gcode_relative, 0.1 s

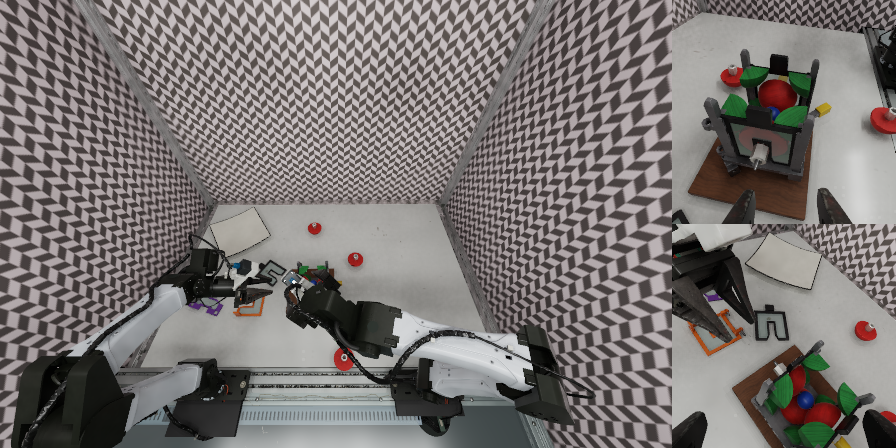R 188 34 250, 64 58 -51, 75 -62 23, 92. L 230 152 175, 17 -91 -38, -98 -21 6, 35. Camera -45 -55 799, 63 1 -77, 0 -100 -1

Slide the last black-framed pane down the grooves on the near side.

T1 G91 G1 X12.5 Y2.5 Z8.6 A-0.3 B0.2 C0.2 S92.3
T2 G91 G1 X-2.5 Y1.6 Z0.9 A0.4 B-0.1 C0.9 S36.0
